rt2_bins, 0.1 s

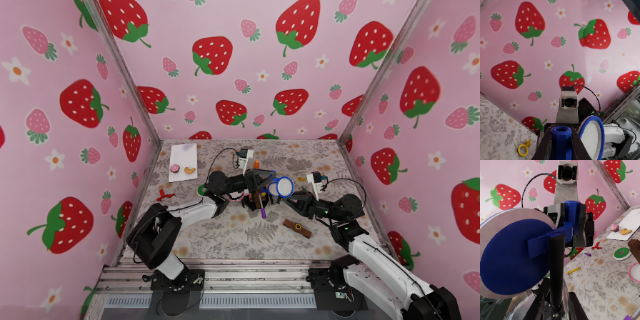R 199 -94 288, 25 96 10, 74 -12 -67, 24. L 267 -48 331, 10 -96 28, -72 12 68, 17. Camera -118 62 886, 63 0 -78, -1 -100 -1

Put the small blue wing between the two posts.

0 127 126 128 128 128 129 191 128 128 128 128 127 128 255
